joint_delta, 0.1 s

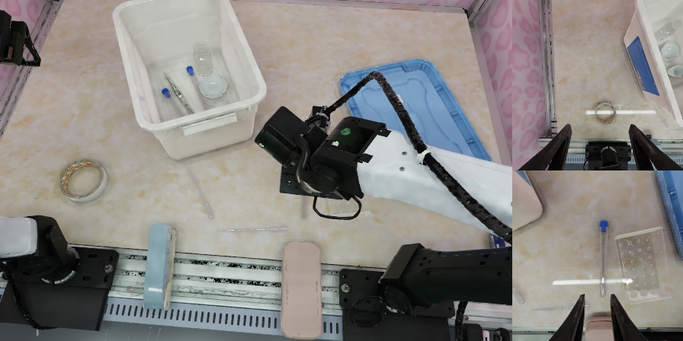R joints 56 73 47 -51 16 56, 175 -132 98, 35 2 -94, -3 -100 -4, 31. L joints 13 77 88 -82 5 11, 266 348 268, 34 -1 -94, 0 -100 1, 70. Camera -100 -60 700, 43 3 -90, 8 -100 0

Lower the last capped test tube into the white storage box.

R492504485502504492501 L500500500500500500501
